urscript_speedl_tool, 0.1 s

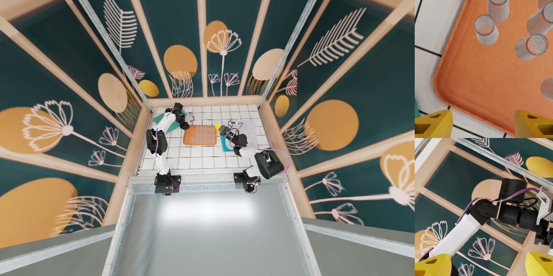R 54 653 462, -80 -33 50, -3 85 52, 51. L -188 819 593, 33 92 21, 36 9 -93, 44. Camera 946, -2 87 49, 100 2 0

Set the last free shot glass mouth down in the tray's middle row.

speedl(in_tool([0.000, 0.000, 0.000, 0.00, 0.00, 0.00]), a=5) # right
rq_move(113) # right
speedl(in_tool([-0.008, -0.005, -0.001, -0.03, -0.02, -0.01]), a=5) # left
rq_move(133) # left
